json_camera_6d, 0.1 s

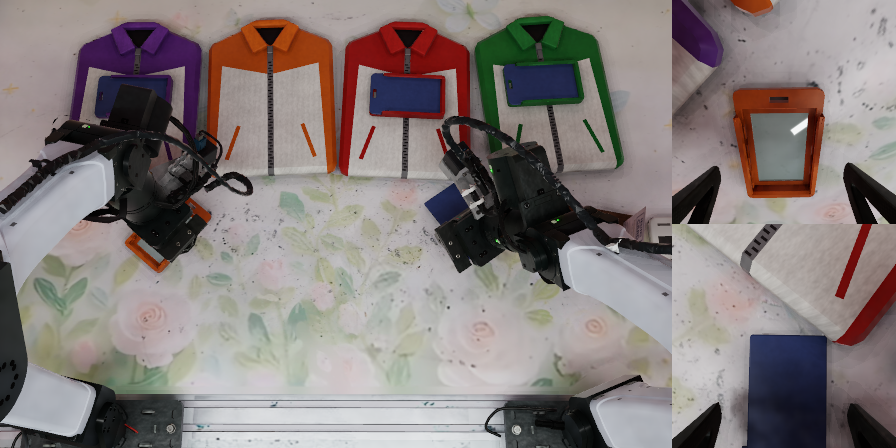R 182 -7 892, -27 -9 96, 82 -55 17, 89. L -235 0 877, 2 29 96, 77 61 -20, 89. Camera 872, -1 -30 -95
{"right": {"position": [0.182, -0.007, 0.892], "rotation": [-0.509, -0.832, -0.222, 0.818, -0.547, 0.175], "gripper": 0.089}, "left": {"position": [-0.235, 0.000, 0.877], "rotation": [0.644, -0.735, 0.211, 0.765, 0.613, -0.197], "gripper": 0.089}}

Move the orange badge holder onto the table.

{"right": {"position": [0.180, -0.011, 0.897], "rotation": [-0.500, -0.831, -0.244, 0.823, -0.544, 0.165], "gripper": 0.090}, "left": {"position": [-0.236, 0.003, 0.891], "rotation": [0.637, -0.737, 0.228, 0.771, 0.607, -0.194], "gripper": 0.090}}
